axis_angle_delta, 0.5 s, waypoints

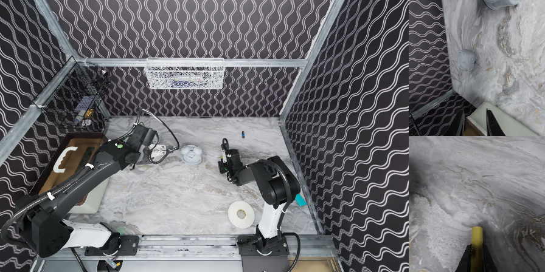R 402 -173 24, 73 20 -65, 28 -96 2, 14. L 335 180 228, 63 6 -77, -77 -6 -64, 27. Camera -118 -55 883, 63 -1 -78, -1 -100 1

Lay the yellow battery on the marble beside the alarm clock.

right position: -1.8 5.3 1.1; rotation: 0.28 -0.55 0.79 11.7; gripper: 0.8
left position: 0.0 0.0 0.0; gripper: 2.8
